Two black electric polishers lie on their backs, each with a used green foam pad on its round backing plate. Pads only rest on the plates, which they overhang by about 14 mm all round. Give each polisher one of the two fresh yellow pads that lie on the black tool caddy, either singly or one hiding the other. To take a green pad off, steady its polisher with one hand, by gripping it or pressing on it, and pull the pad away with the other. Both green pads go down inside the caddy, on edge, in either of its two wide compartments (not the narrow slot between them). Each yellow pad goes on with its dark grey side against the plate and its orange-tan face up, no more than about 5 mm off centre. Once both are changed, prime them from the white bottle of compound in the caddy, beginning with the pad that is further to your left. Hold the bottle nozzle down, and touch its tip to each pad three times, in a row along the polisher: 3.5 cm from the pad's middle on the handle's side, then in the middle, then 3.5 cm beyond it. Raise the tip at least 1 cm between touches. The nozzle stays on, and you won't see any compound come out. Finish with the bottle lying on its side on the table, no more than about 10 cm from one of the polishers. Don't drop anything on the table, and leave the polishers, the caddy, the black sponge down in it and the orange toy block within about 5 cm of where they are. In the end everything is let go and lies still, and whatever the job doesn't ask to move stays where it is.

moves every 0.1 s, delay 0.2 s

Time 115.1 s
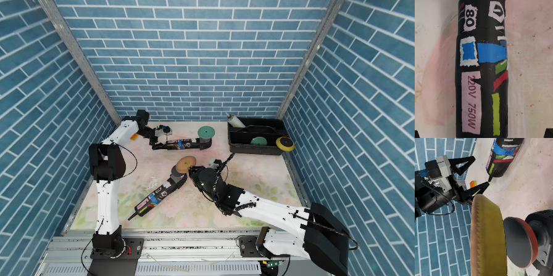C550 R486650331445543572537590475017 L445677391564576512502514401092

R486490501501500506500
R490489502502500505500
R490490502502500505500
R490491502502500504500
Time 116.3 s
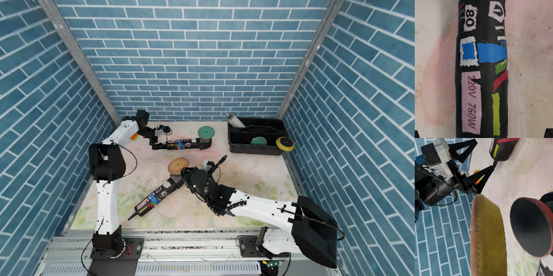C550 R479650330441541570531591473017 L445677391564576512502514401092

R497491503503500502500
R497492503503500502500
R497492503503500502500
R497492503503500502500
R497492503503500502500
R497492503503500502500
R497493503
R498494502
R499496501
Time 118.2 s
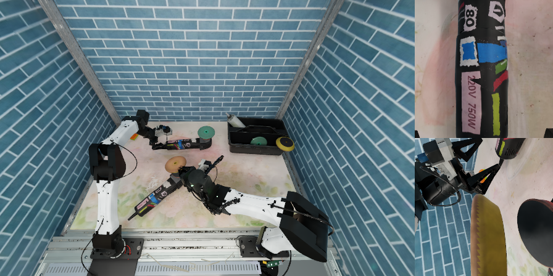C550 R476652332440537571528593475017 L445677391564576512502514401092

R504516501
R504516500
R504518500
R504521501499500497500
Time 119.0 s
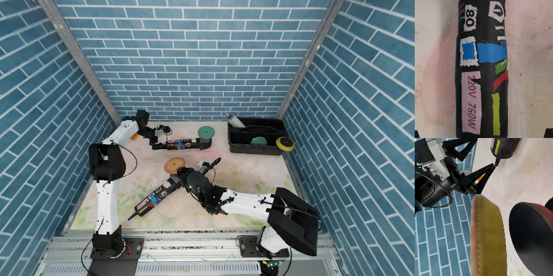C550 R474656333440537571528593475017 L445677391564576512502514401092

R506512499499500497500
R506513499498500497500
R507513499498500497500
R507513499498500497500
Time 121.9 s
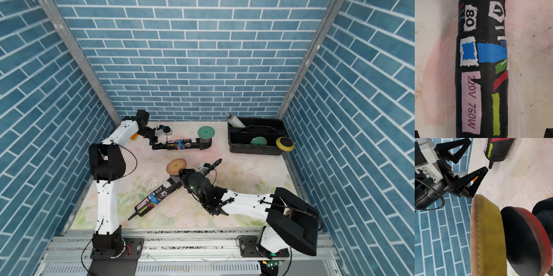C550 R476658333441539571530592475025 L445677391564576512502514401092

R499500500500500501537
R499500500500500500528
R500500500499500500510
hold
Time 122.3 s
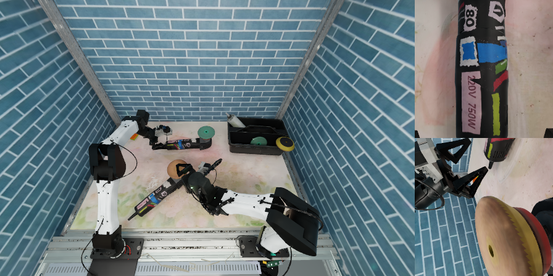C550 R476658333441539571530592475092 L445677391564576512502514401092

hold
hold
hold
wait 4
R499498500
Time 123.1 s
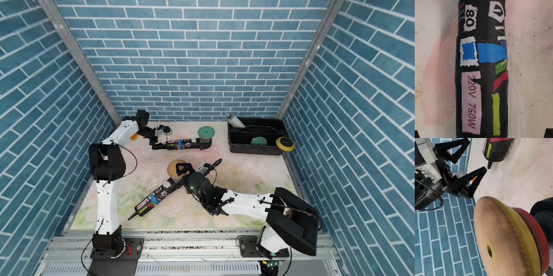C550 R476659333441539571530592474092 L445677391564576512502514401092

R499497500
R499496500
R499496501
R499496501
R499496501
R498496500
R498496500
R505496493
R513497485
R527494482
R537493481500502500500
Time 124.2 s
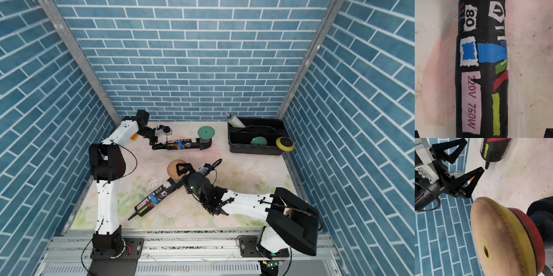C550 R477659332441540570531591473092 L445677391564576512502514401092

R528493487
R529494499499504499495
R534497508497506496495
R542498512496507495495
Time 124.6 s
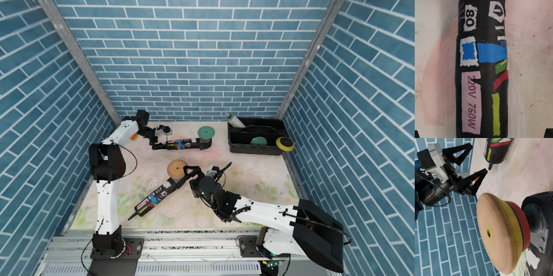C550 R485654327440537571528593475091 L445677391564576512502514401092

R531500506496504496500
R523505512496502495494
R519510521495502494495
R521508531495503494500
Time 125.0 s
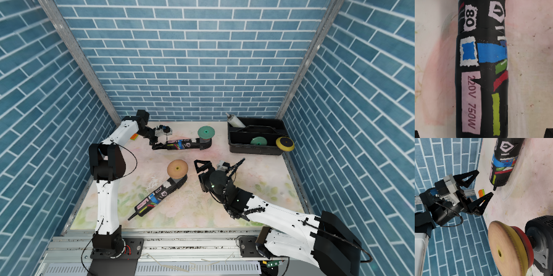C550 R497650332447538575525592471085 L445677391564576512502514401092

R512501524497502496500
R507496524499500497495
R507496528499500497495
R511497537498501497500
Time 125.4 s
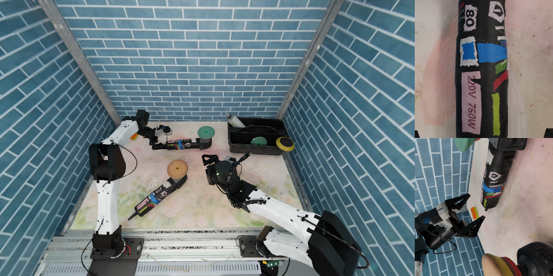C550 R504652341453545576527589464079 L445677391564576512502514401092

R508497528499501497500
R506497526499500497495
R507497529499500497495
R511496538498502497500
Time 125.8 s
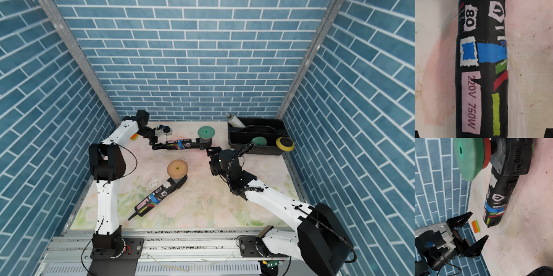C550 R509652352458548577527588460075 L445677391564576512502514401092

R509497530499501497500
R506499528499501497495
R506502529498501497495
R506502533498502497500
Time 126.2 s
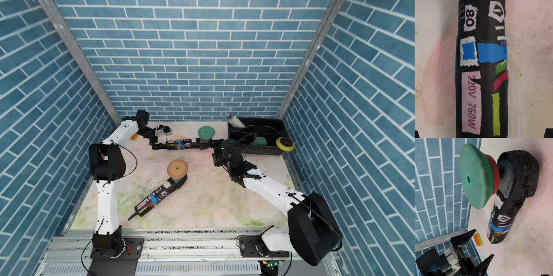C550 R513651362462550578526586457071 L445677391564576512502514401092

R507502530498502497500
R501505522499501497500
R496508517
R494511514499500498500
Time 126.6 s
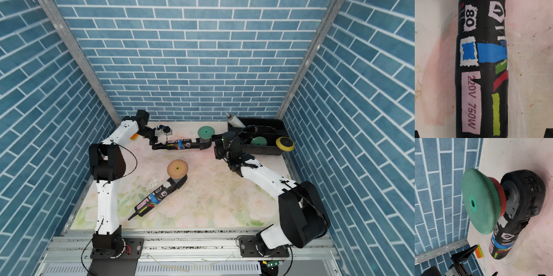C550 R516651373466553578526585454068 L445677391564576512502514401092

R495509513
R496503512501501499500
R496498510
R496498511
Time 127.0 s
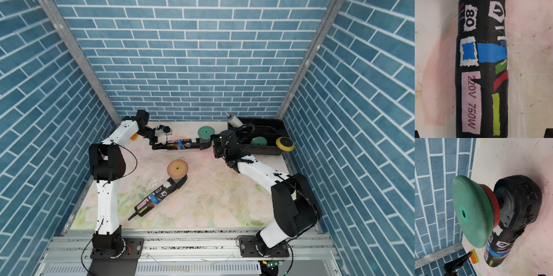C550 R515656375467556576527583451068 L445677391564576512502514401092

R497500511
R496501512502502499500
R497500512502502499500
R497496511503502500500
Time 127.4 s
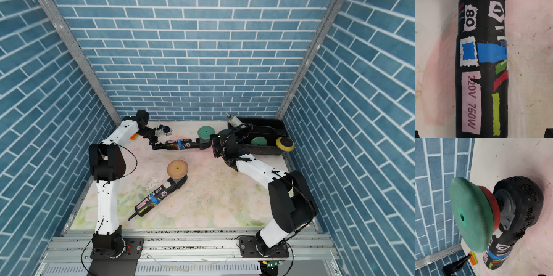C550 R514658377467557575528582450068 L445677391564576512502514401092

R499495508503502500500
R499496506503502500500
R499496506503502500500
R499496506503501500500
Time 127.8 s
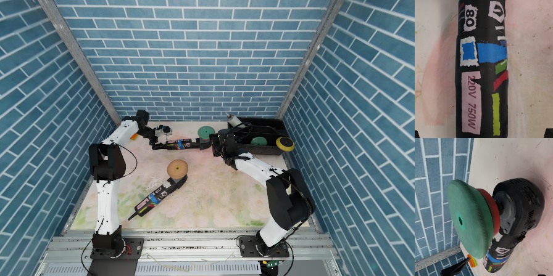C550 R514658378468557576528582450068 L445677391564576512502514401092

R500496506503501500500
R499496506503501500500
R498496506503501500500
R498496506503501500500
R498496506503501500500
R498496506503501500500
R498496506503501500500
R499496506
R500495504
R500496503
R500497502
R500497501
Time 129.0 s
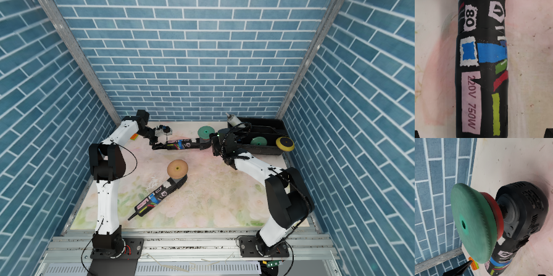C550 R514658379469556577527583451068 L445677391564576512502514401092

R500498501
R500498501
R500498501
R500498501
R500498501
R500498501
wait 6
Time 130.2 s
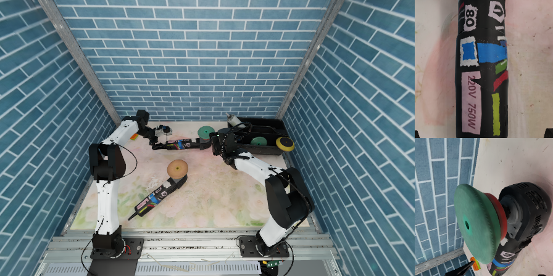C550 R514657380469555577527583452068 L445677391564576512502514401092

R497505506 L507508502
R494509513 L514516504
R492512517500500500495 L518523506500500500493
R492513515500500500495 L520529505498500500493
R494509512 L517530505
R496504508 L509524504
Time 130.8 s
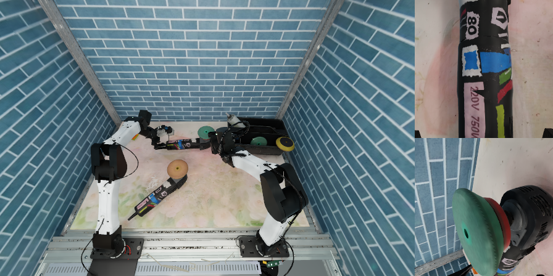C550 R512660384469555577527583451065 L449679392565575513501516401088

R497502507 L506520504
R497502506 L505517504
R497504507 L505518503
R497505506 L506520501
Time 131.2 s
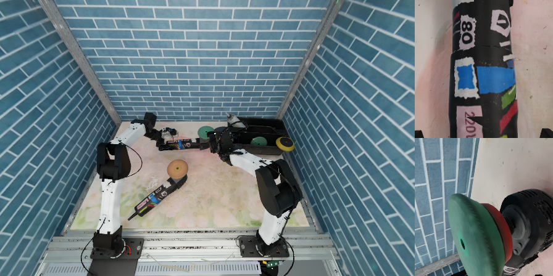C550 R510661387469555578527583452064 L453683393566574513501516401086

R497506505 L506520501
R498506505 L505519501
R498505505 L505519502
R498504503 L502517501
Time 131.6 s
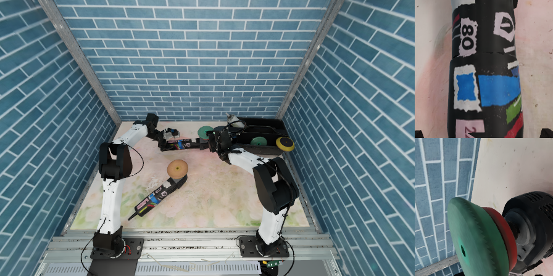C550 R510663389469555578527583452064 L455686394566574512501515401086

R499503502 L500515501
L499513500
L498512500
L498513500
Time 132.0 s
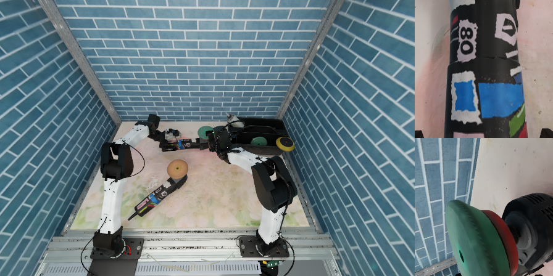C550 R509663390469555578527584452064 L456687394566574512501515401086

R500502500 L498513500
L498513500
L498513499
L498512500
L498512500
L498512500
L498512499
L498512500
L499511499
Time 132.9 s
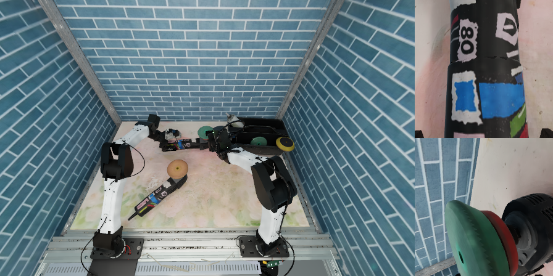C550 R509664390469555578527583452064 L456687394566574512501515401086

L499509499
L499508499
L499508499
L499508499
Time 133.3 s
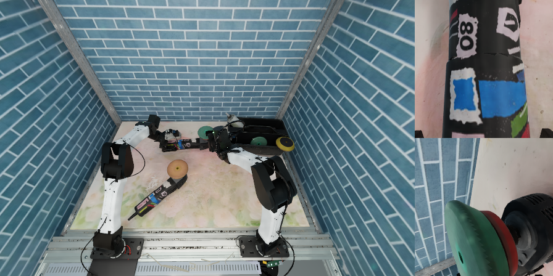C550 R509664390469555578527583452064 L456688394565575512502515401086

L499508499
L499508499
L499508499
L499507499
L500506499
L500503500
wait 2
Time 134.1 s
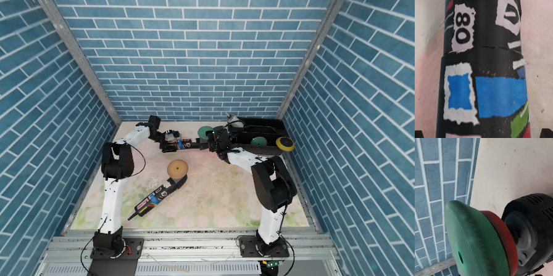C550 R509664390469555578527583452064 L456690394565575512502514401086

hold
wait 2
R500500499499500500460 L500499500501500500463
R500501499499500500460 L500499500501500500463
R500501499499500500460 L500499500500501500481
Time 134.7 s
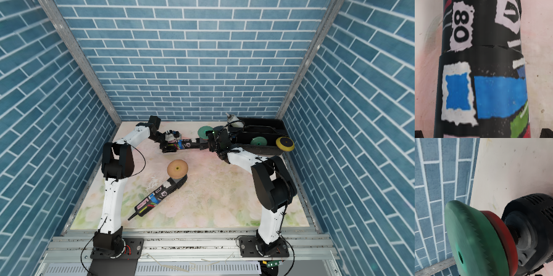C550 R509664390469555578527583452054 L456690394564576512502514401078

R500501499499500500476 L500499501501501500488
R500501499499500500484 L500499501501501500488
R500501499499500500484 L500498500501501500488
R500501499499500500484 L500498501
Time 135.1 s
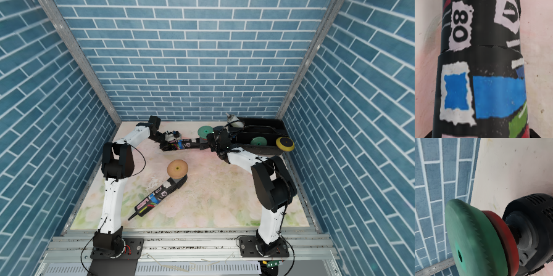C550 R509663390469555578527584452017 L456690394564576512502513401062

R501490498 L500498501
R501479496
R506465494
R511454491
R510457490
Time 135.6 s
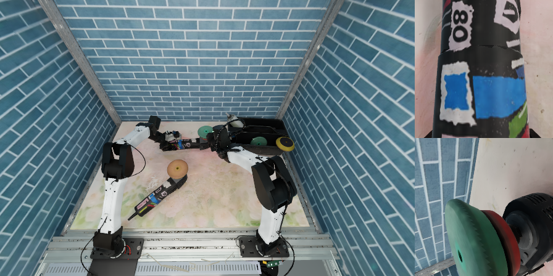C550 R509663390469557577528582450017 L456690394564576512502513401062

R515456489
R518464488
R520470487
R517472488
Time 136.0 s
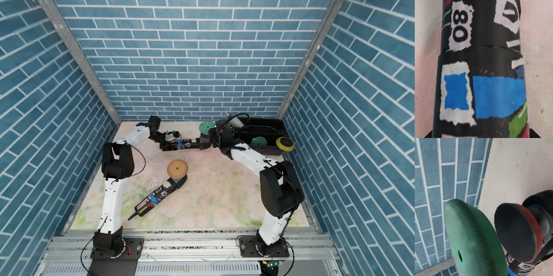C550 R513652388470556577527583450017 L456690394564576511502513401062

R512473489
R509475490
R508477491502498500490
R508477492503498500490
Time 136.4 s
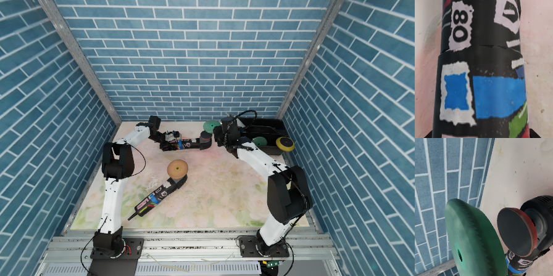C550 R517647386471557577527582449016 L456690394564576511502513401062

R507477493503498500490
R507476493503498501490
R506476493503499501490
R506477493503499501490
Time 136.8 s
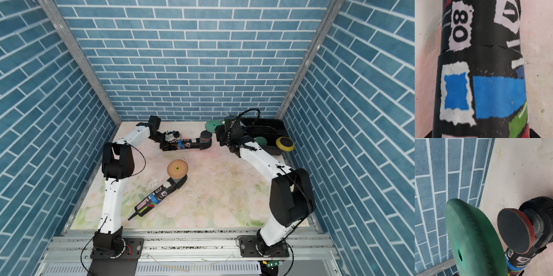C550 R519645385471558576527581449016 L456690394564576511502513401062

R504480494504499501490
R503482494504498501490
R502484495503498501490
R501485495503499501490
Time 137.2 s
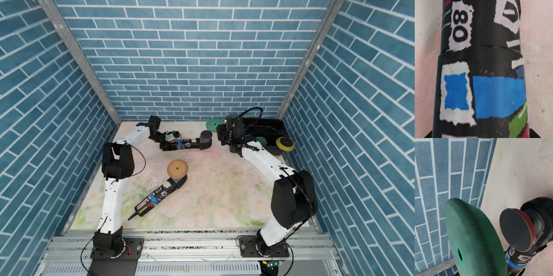C550 R521643385471558576527581449015 L456690394564576511502514401062

R501485495503499501490
R501485495503499501490
R501484495503499501490
R501484495503499501490
R501484496504499501490
R501483496504499501490
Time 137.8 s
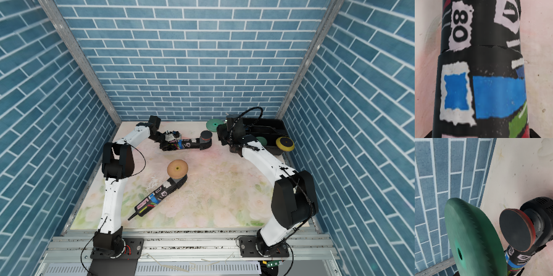C550 R521643385470558576527581448014 L456690394564576512501514401062

R501483496504499501490
R501483496504499501490
R501484496504499501490
R501483496512488483490 L501499499499499499523
R501485496519476465490 L500499499499499499523
R500489497524468452490 L493487497499499500516
R500491498527465445490 L486474495
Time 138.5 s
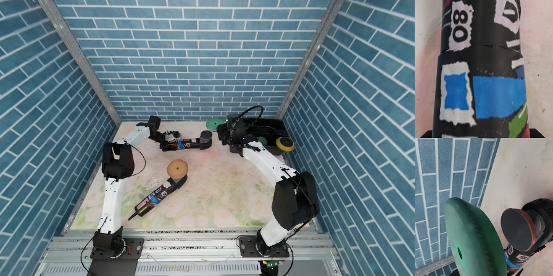C550 R521641384471557577541580457014 L456690394564576512501514401083

R500491498522472457490 L488472494
R501491498520474460490 L482463492499497498500
R501491498520475461490 L479454489499495496500
R500491498520474459490 L478446487499494495500
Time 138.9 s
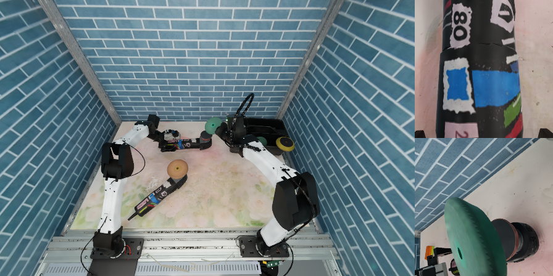C550 R519641384472554579581557490014 L453687393564576510501513401083

R500491498523469452490 L482445481497489490500
R501491498526466446490 L487452475493485486500
R500491498529462441490 L491461472490481483500
R500491498530461439490 L494463478491479482500
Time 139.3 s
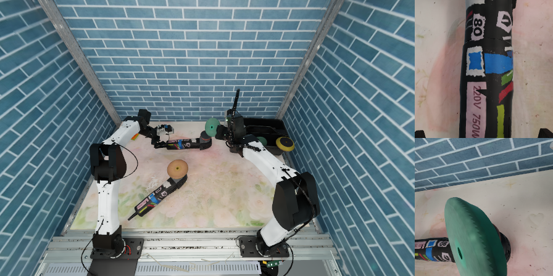C550 R518641383471552580595523519014 L447675391565574515508513401083

R500491498530460437490 L495463482493477481500
R501491498531460437490 L494461484494477481500
R501491498531460437490 L495459485494477480500
R501491498531460437490 L495459486494477480500
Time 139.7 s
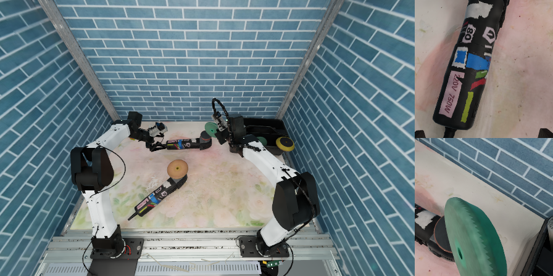C550 R517642382469549581575461553013 L444667382571567521528500404083

R515492499520471453490 L495461484494477480505
R530492500509483469490 L496463483494477480505
R543493501501492482490 L496465485495479482500
R545493500496496489490 L497468488496481483500
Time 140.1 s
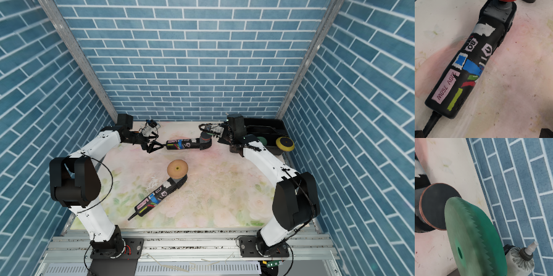C550 R520644382466549580521421557013 L441657375575558533548488413087

R541497496493497493490 L497471490496483485500
R538501494491498495490 L497475489496483485500
R537506494489498495490 L497476488496483486500
R537509494488499495490 L496476487496483486500
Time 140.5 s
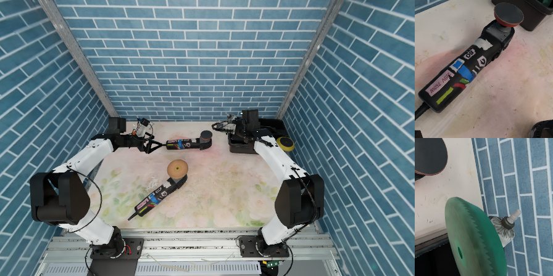C550 R536641384472554580509419558013 L441650369575551543560476424088

R535520497485499495490 L495475488496483487500
R533534498482500494490 L494476488496482487500
R527539497482500495490 L494480490497482489500
R516549497481501494490 L494480489496481489500
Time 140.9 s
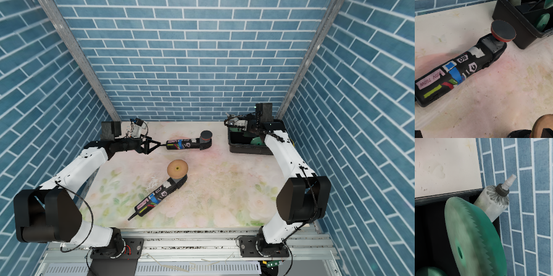C550 R550639386478560577506422563013 L441643364574544550566464435088

R507552497481502494490 L494480488496481488500
R503548499484503494490 L494482490497482489500
R500550500485503494490 L495480488496481488500
R498547501486503494490 L495480489496481488500
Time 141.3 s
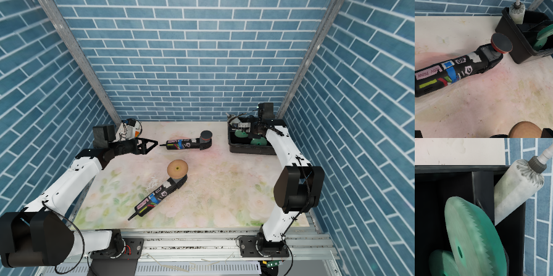C550 R557650387484572567503432573012 L439638358570540559571453448088

R498540501488503494490 L495483490496482489500
R498535502490503495490 L494486493497484491505
R499531500492503497490 L494491495497486492505
R499528501493503498490 L494495497497487493500
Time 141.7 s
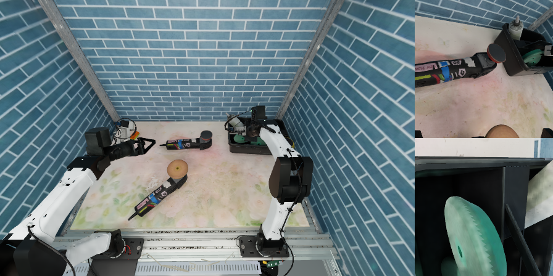C550 R556661389489580560500440580012 L439631353565536567573444460089

R499522499494502499490 L495498498498490495500
R498520501495502499490 L495499499499492496500
R497518501496502499490 L495500500499493497500
R497518501496502499490 L496500500500494498500
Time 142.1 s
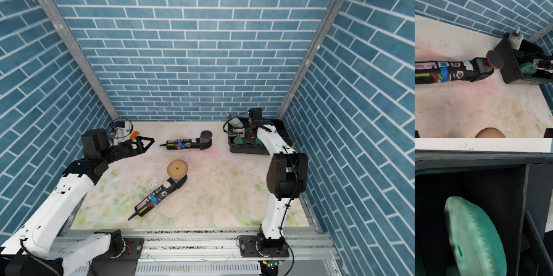C550 R557667391492582556499444583011 L439629351561535571572439468092

R497519501496502500490 L496500499500494498500
R497519501496502500490 L497500499500495498500
R497518502496502500490 L497500499500495498500
R497516501496502500490 L497501499500495498500
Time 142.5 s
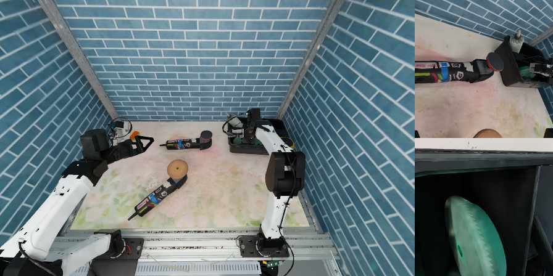C550 R557670391493583555499445583011 L438628351559534573572437471092

R497513500497502500490 L497502500500496499500
R497512498497502500491 L496502500501496499500
R497511498497502500491 L496502500501496499500
R497511497497502501491 L497502501501496499500
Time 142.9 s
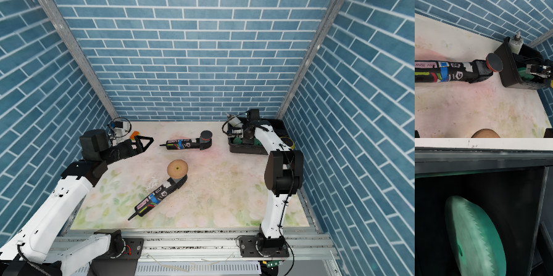C550 R557671392494584555499445584010 L438628350559534573572436472092

R497511497497502501491 L497501501501496499500
R497511497497502501491 L497500501501496500500
R497511497496502501491 L497500501501497500500
R497511497496502501491 L497500501501497500500
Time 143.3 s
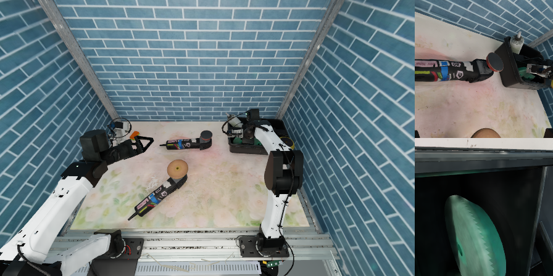C550 R557671393494583555499445583010 L438628350559535573572436472092

R497511496496502501492 L497499501502497499500
R497513495496502501492 L497499502502497499500
R497513495496502501492 L497499502502497499500
R497513495496502501492 L497498502502497499500
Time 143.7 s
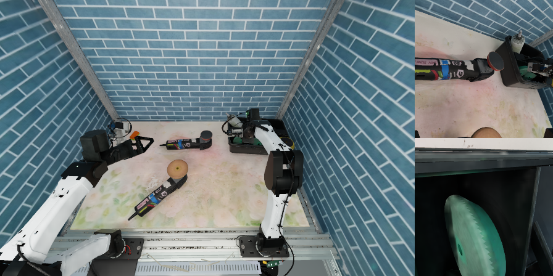C550 R557670393494583555499444583009 L438629350559535573572436473092

R497513495496501501492 L497499502502497499500
R497513495496501501522 L497499502502497499500
R497513495496501501522 L497498502502497499500
R497513495496502501517 L497499502502497499500
R497513495496501501500 L497499502502497499500
R497513495496501501500 L497498502502497499500
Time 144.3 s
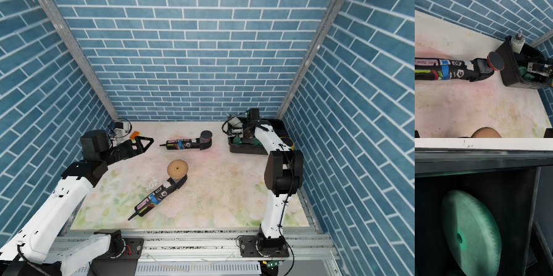C550 R557670393494583555499444583029 L438629350559535573572436473092

R497513495496501500500 L497498502502497499500
R498497489501501500500 L497499502502497499500
R498481483505502500500 L497498502502497499500
R503460473512502499500 L497498502502497499500
R507436469521503499500 L497498502502497499500
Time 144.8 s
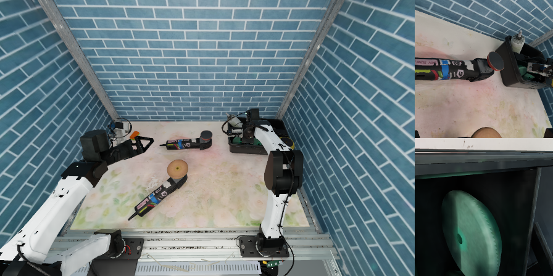C550 R557671392494583555499445583029 L438629350559535573572436473092

R518441471523503499505 L497499502502497499500
R528461474522503498505 L497499502502497499500
R536485477518503498500 L497499502502497500500
R529501485511502498500 L497498502503497500500
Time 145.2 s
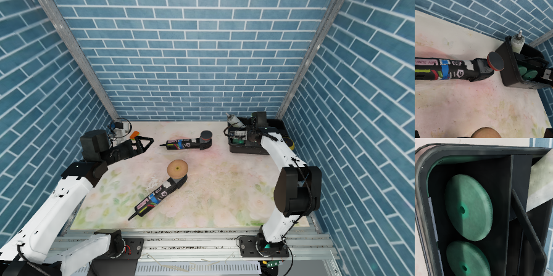C550 R560654380496570571500429570034 L438629350559535573572436474092

R525500486511500499505 L497498502503497500500
R525493486514498499505 L497498502503498500500
R529493478516498499500 L497498502503498500500
R524490483514498499500 L498498502503498500500
